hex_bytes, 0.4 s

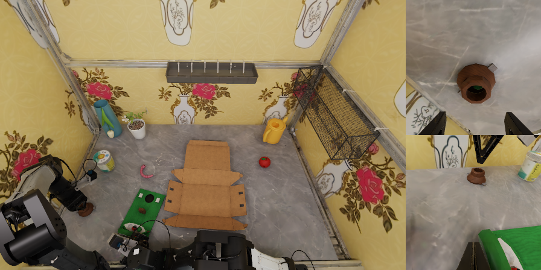R -293 800 186, -82 30 48, 45 -17 87, 0. L -494 771 308, -1 100 -1, 84 0 -55, 59. Camera 845, 1 75 66, 100 -1 0

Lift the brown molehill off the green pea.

800800800800800800FFF8017F085581381380A534
